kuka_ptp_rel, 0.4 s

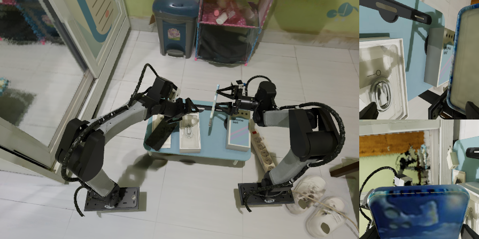R joints 3 100 40 44 -70 79, 360 -136 374, 29 95 -9, -9 -7 -99, 83. L joints -35 96 67 -23 32 -47, 299 -5 354, 13 -73 -67, -4 -68 74, 93. Camera -115 42 1061, 48 -1 -87, -3 -100 0

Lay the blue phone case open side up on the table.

R: PTP_REL {A1 0.19, A2 1.42, A3 -0.49, A4 4.94, A5 0.15, A6 3.03}
R: GRIP(72.4)
L: PTP_REL {A1 1.02, A2 4.00, A3 -9.72, A4 32.78, A5 8.12, A6 -17.43}
L: GRIP(93.1)
